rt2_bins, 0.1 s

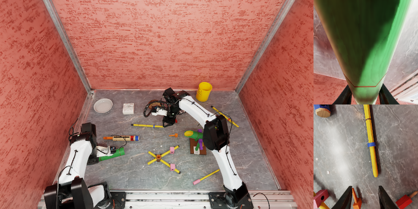R 395 2 78, -6 33 -94, 97 -22 -14, 37. L 175 389 80, 4 25 -97, -96 -27 -10, 40. Camera -116 61 883, 63 -1 -77, 0 -100 1

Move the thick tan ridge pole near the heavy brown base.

0 124 129 135 133 135 121 137 134 125 139 126 117 128 255
